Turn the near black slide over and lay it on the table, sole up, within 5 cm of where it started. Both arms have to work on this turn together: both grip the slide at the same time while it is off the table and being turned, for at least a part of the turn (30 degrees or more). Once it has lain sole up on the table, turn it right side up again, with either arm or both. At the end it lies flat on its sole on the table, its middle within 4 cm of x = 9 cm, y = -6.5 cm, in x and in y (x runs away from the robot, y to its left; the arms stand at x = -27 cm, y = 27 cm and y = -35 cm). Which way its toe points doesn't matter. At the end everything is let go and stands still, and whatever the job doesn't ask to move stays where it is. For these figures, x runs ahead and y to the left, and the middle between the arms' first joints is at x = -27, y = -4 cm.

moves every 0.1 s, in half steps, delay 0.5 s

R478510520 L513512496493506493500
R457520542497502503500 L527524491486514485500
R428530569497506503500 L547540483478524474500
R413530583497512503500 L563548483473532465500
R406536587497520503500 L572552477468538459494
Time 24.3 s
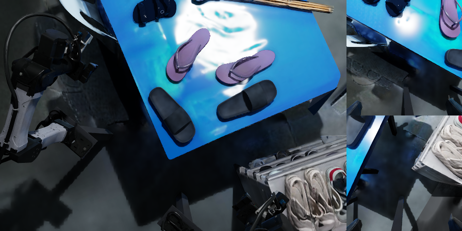C585 R567757205528590534576501435092 L430753318530588536579498439092

R410540588496524501500 L577550475468540456494
R417550593494528503500 L580548472468540453495
R418556594493528504500 L580544469468542451500
R418556594494528503500 L578542469467540449500
R417552599497528503500 L576540470468540448500
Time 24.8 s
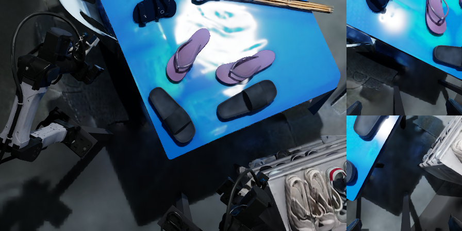C585 R555763216521592532580502440092 L435759317539589525574486434092

R417544604500526503500 L576536470468540448495
R416540610504524504500 L576534470468540448495
R418546611503524506500 L579534471470540446495
R416552610501522507500 L580532469471540445500
R421566606498522510500 L579530468471538442500
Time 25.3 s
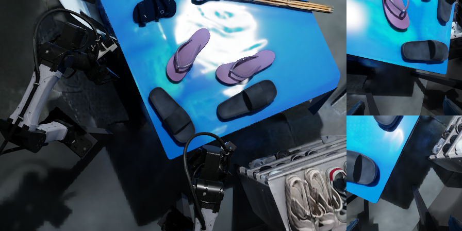C585 R531777237519596521577499436092 L449774312563577490548450428085

R421576600495522513500 L576530470471536442500
R442566576494520514500 L567518479478530447500
R458554552497516514500 L564506493489524447500
R476520527501512510500 L546486506505512455500
R485496519505508506500 L533482513514504462500
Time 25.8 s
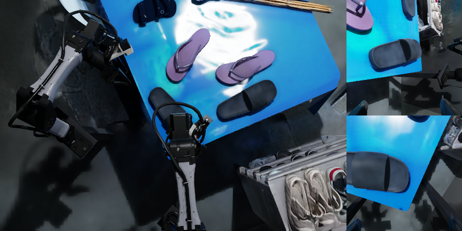C585 R514790256517598514571497430092 L460785309573556460521426436079

R489486518506504503500 L522476512514500474500
R491488517506502503500 L518478511509500481500
R492492512 L517482509508500485500
R493494510 L515486508505498487500
R494496508 L513490505502498490500
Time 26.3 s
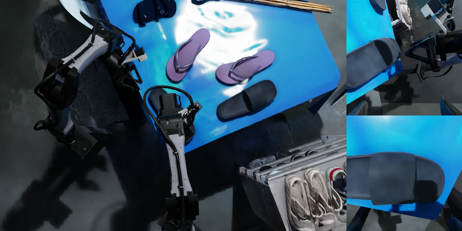C585 R504805268512599505564496424092 L470795303572528436494411454079

R495498507 L508494503
R497500503 L504498502
hold
hold
hold
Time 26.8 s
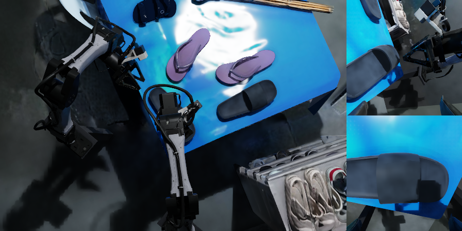C585 R503804270510599507563499422092 L472792304574524438485415450079

hold
R505512506494500508500
R511526515485502516500
R513560518485502519500
R519590518488502517500
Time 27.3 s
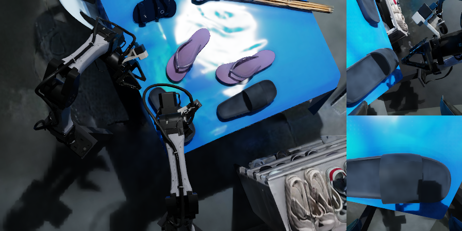C585 R503804271510599508563500422092 L472791305575522438483415449079

R518594508492500512500
R513596493493498507500
R511576485493498504500
R512554483493500501500
R513532488493500501494
R514522492496500501494
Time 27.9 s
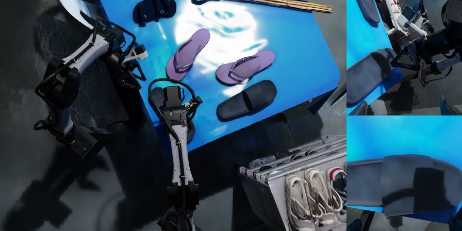C585 R502812274502600502562500421092 L472791305575522438483415449079

R514518492496500501488
R514516492497500500488
R514516492497500500488
R514516492497500500488
R513510493497500500488
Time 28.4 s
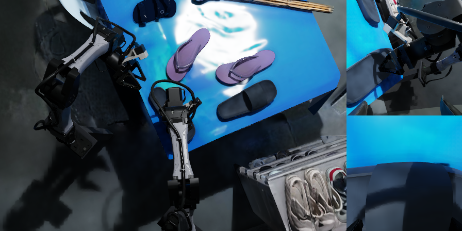C585 R502822274500600500562500422089 L472791305575522438483415449079

R510504496497500500488
R509504498499500499488
R509504498499500499488
R506504497499500499494
R506504497499500499494
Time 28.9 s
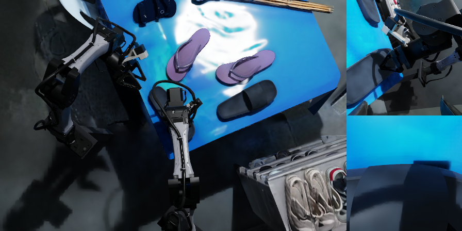C585 R503824273500600499562499422067 L472791305575522438483415449079

R506480497500500497494
R506458497500500497504
R514420503509492492500
R518388511519484488500
R526372525538468482500
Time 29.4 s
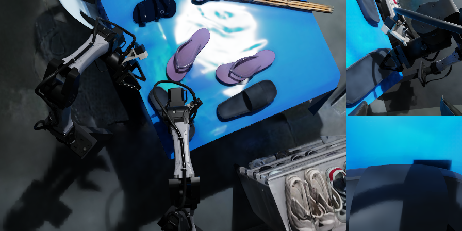C585 R503824273499600499563500422066 L472791305575522438484415450079

R533352532552456477500
R538352530559448473500
R543370520556444470500
R545400513548444467500
R544416509544444465500
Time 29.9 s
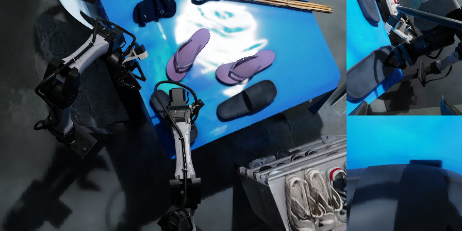C585 R506821271502600495566495425066 L472792305575522438484415450079

R534424507539450469500
R525424507535456473500
R511430506526470481500
R501436504519482488500
R494442505516490494500
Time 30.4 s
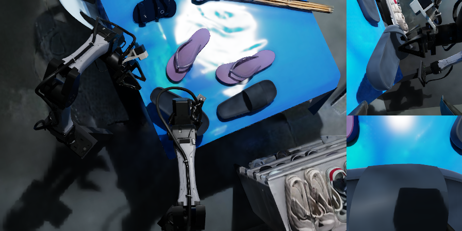C585 R514806276512594531586505449066 L472792305575522438484415450079

R494440508516496496500
R494436511517498498500
R494436511518498499500
R494440511516500499500
R493456510511500500500
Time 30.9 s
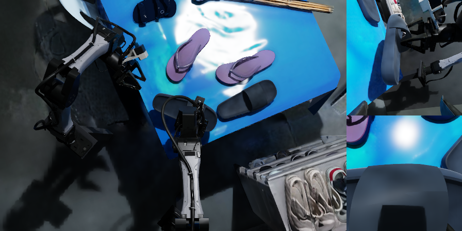C585 R519804276515589543595499468066 L472792305575522438484415450079

R494478511506500500500
R495488510
R497492508
R497498503
R497504500
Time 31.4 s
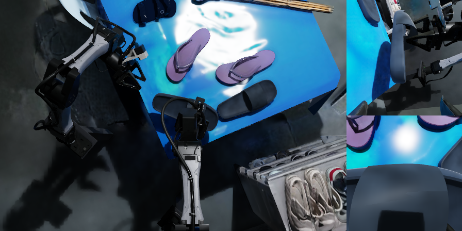C585 R519798276516586548595499470066 L472792305575522438484415450079

R497506500
R497506500
R497506500
R497506500
R497506500
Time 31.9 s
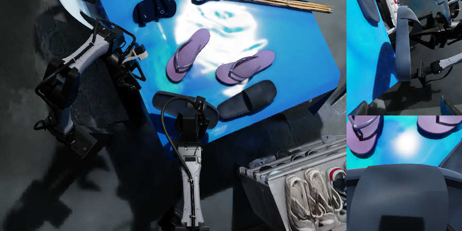C585 R519795277516585550595500470066 L472792305575522438484415450079

R497506500
R499506501
R500506500
R500506500
R500506500
R500506500
R500506500
R500504500 L528508480
R500504500 L555516460
L589512420490500507500
L609496400480496511500
L583484407461492523500
L558494424454490529500
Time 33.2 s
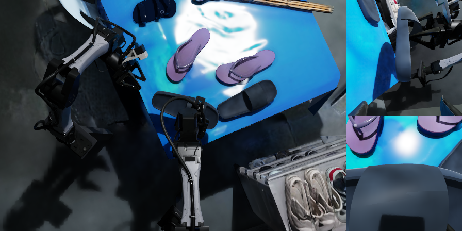C585 R519795277516585550595500470066 L472792305575522438484415450079

L524498456456488535460
L506494486469488529460
L501486504485492514460
L501484507496494504461
R497496500 L501486510501494501472
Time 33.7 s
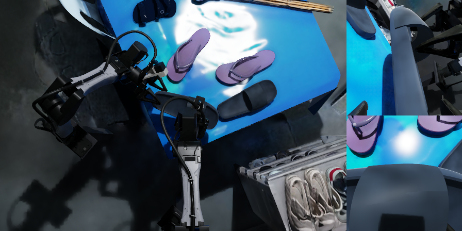C585 R519796277516585550595500470066 L492799291575523438471428437079

R497494500 L501486510503494500479
R497496500 L501486510503496500479
R497496500 L502488509503496500479
R497496497514500498500 L502486509517498495490
R499496496527500494500 L504486510530498491490
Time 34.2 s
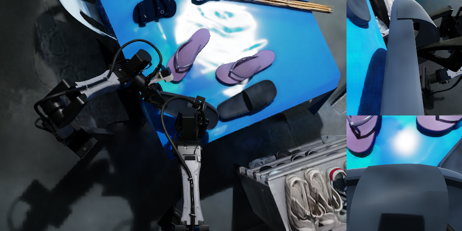C585 R519797277517586549595499469066 L494800286574522436483415451022

R498498489543502488500 L505484509549500482490
R501496480552504482500 L507484507560502477490
R500500476555504480500 L506486503566506477490
R498506472555504480500 L504492499569506477490
R497514473552504479500 L503496497567506479490
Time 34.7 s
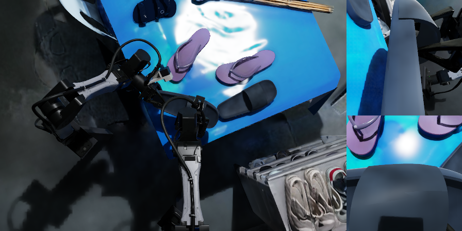C585 R519796278516583554596500471066 L494800287575525439485416448022

R498518474550502478500 L503500497567506479490
R500518476542502480500 L504500499557506482490
R499526482530502486500 L501508501549506488490
R498536486512500492500 L499520499530504494490
R498534486 L499520499517504498490
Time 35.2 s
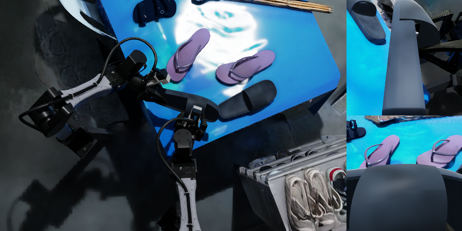C585 R519794280525548584596502471066 L494796290580538454477447418022

R498530486493500495500 L500518497511504500490
R498528486493500498500 L502514496510506499490
R498528486493500498500 L502514496510506499490
R498528486493500498500 L502514496510506499490
R498526489492500497500 L500514497508504500490
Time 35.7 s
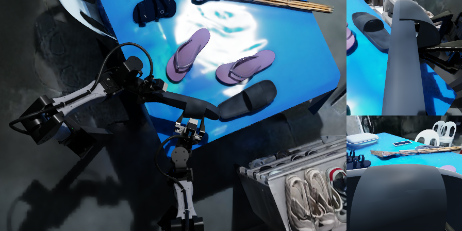C585 R519792280529517594595502470066 L495793290584542465472477407022

R498524491493498498500 L500512500508504500490
R499520493494498497500 L501510501507504499490
R500516494494498497500 L500508503
R500514497494498497500 L500506503
R500510500
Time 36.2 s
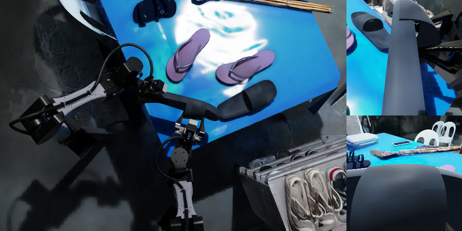C585 R519793279530517594595502470066 L495794290584542465472478407022

R500508500
R500506500
R500504500
R499504501
hold
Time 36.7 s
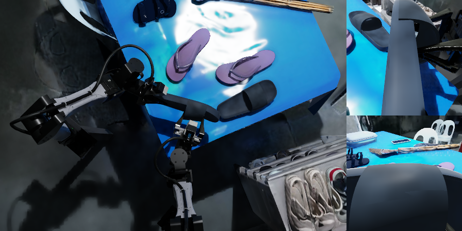C585 R519794278530518594595502469066 L495795289583543464470480407022

hold
hold
L500498503
hold
L500498503
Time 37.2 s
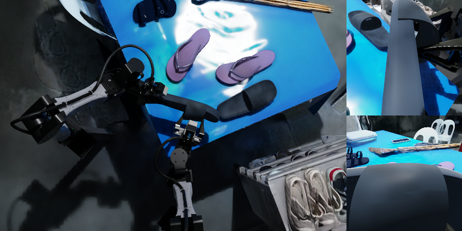C585 R519795278530519593595501469066 L495796289583543464469481407022

L500498503
L500498503
L500498503
R497500500500498500527 L500498503
R497500500500498500527 L500498503
R503494500504502502515 L501496499
R513488499507510507500 L502496487490502501490
R514488498507512507500 L501494486490502501490
R513488499507510507500 L501494486490502501490
R505484476507510507500 L501494486490502501490
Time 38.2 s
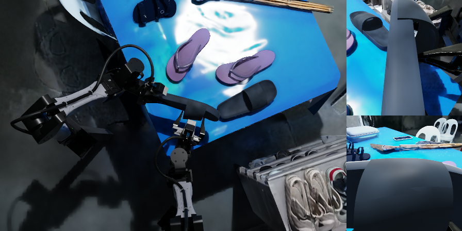C585 R518797278527521594596497473083 L495796290583544466470484406022

R496482455507508505500 L500494489493502501490
R482472421506504503500 L500496494509506495490
R470450405510502502500 L500498500523508490490
R474448413510504502500 L498500507543514482490
R480462426507504502500 L494504508558518477490
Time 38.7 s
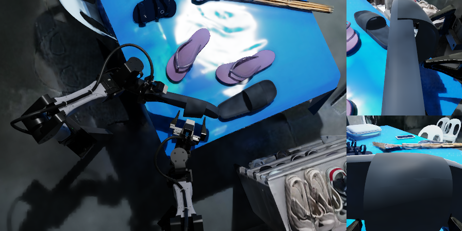C585 R518797278527522594596497473091 L495796291583544467472484406022

R495478456504506502500 L494506511569518474490
R501484477504506502500 L492504512575518472490
R503488492 L492502515578516472490
R499490493 L492500515579516473490
R497490494 L491496517579516473490
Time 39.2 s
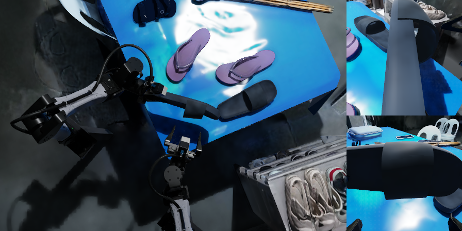C585 R513794262527521594596498473091 L495796291584543467467493406022

R497490494 L491496517580514472490
R499490496 L488498517579514471490
R500494497 L487502515578514472490
L487506515577512475490
L485512514576512476490
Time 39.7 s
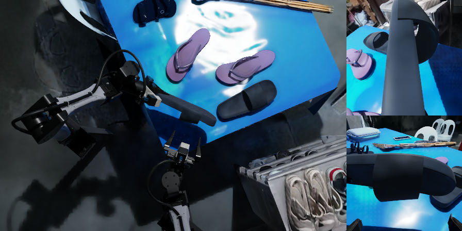C585 R513793259529520594596499471091 L495798292588540473458537417022

L484522512576512476490
L484532512574510477490
L484552509572512480490
L483562505569512480490
L484578504557510485490
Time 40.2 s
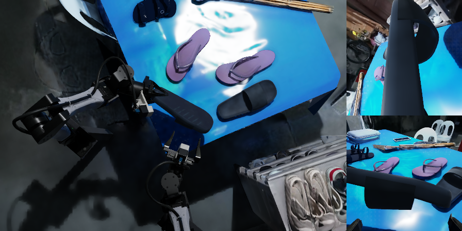C585 R513792258530519594595500470091 L494798292593531478462578450022

L484590501544508492490
L487580501528502498490
L487562504515498502490
L490536507508496500490
L493524510504496502490
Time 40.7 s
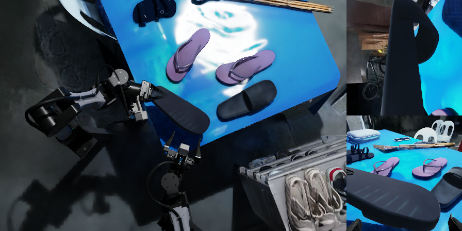C585 R513792258530519594595500470091 L493803294596521482478597496022

L491518508501496504490
L494514508501494504490
L494512508500494503490
L494510508500494503490
L494512508500494503490
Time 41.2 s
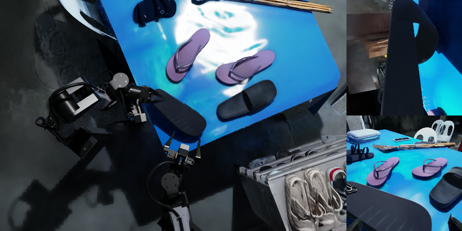C585 R513792258530519594595500470091 L492814293596520481482598512022

L494512508500494503490
L494510508500494503490
L497506508
L500504508
L500502506
L498502504
hold
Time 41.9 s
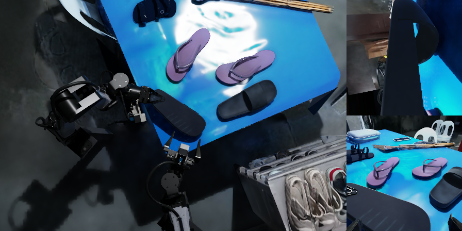C585 R513792258530519594595500470091 L491815293596520480482598512022

hold
hold
hold
L501500499500500500540
L501500499500500500540
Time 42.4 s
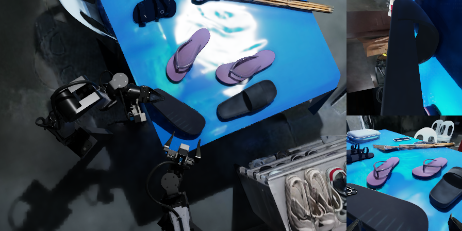C585 R513792258530519594595500470091 L491816294596521483481597511022

L500500497500500500540
L500502497499500501515
L500502497499500501508
hold
hold
hold
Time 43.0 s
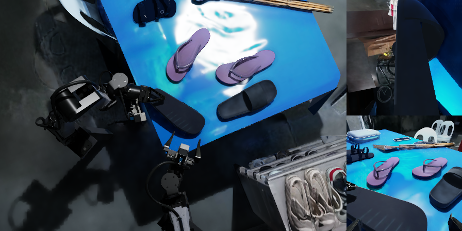C585 R513792258530519594595500470091 L491816294596521483481597512062

hold
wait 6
L499500501500500500460
L500500500500500500460
L500498500500502500460
L500498500501502499466
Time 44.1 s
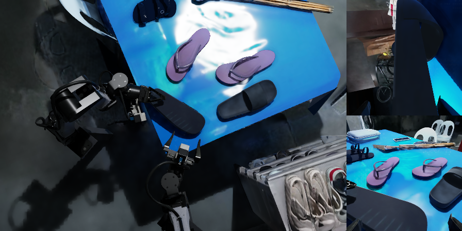C585 R513792258530519594595500470091 L490816294596521483481597512073

L501496501501502499475
L501496499501502499479
L503496500501502499479
L503496500501502499479
L503472500500502500490
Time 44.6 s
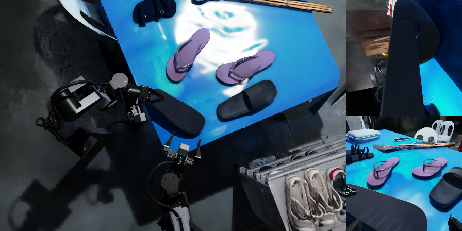C585 R513792258530519594595500470091 L490816294596522483480597511024

L503446500497500500490
L507420502480494505490
L511400506464490509490
L518404513450484511490
L526412517444480511490
L525434512437478515490
L522448507433478519490
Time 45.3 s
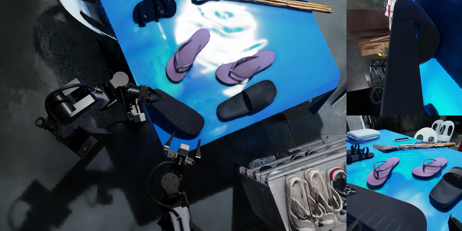C585 R513792258530519594595500470091 L490815293595526482475597506022

L522450504433478519490
L522448504433478516490
L524450502434478514490
L524452500433478516490
L523454495431478517490
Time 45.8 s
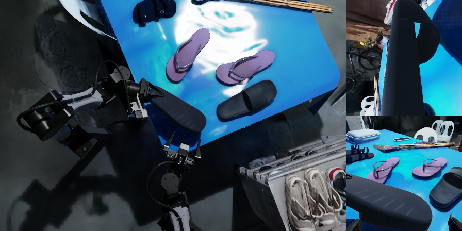C585 R513792258530519594595500470091 L490805294592535482461587469022

L521452494431478517490
L522452491433478516490
L523450490433480516490
L522452485432480514490
L522452482430482513490
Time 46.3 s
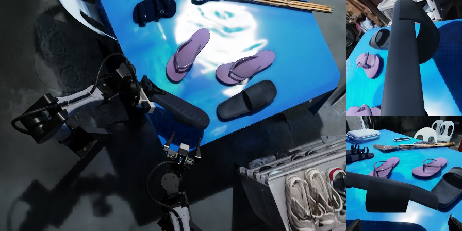C585 R513792258529519594595500470091 L491803293587543478455554429022

L521456481437486512490
L519460482446490509490
L519464485465496503490
L516470488479500498490
L516474491490504495490
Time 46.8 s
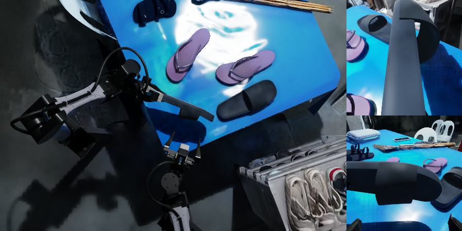C585 R513792258529519594595500470091 L492801292584548473464510407022

L516474491496506493490
L517474492498506491490
L517474492499506490490
L514478495500506492490
L509488498500504494490
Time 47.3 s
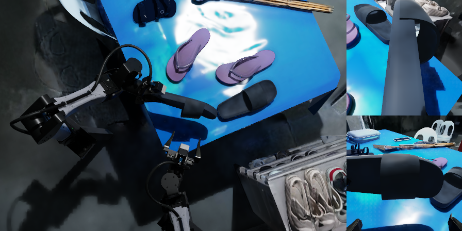C585 R513792258529519594595500470091 L493799291582547468474482405022

L504494499
hold
hold
hold
hold
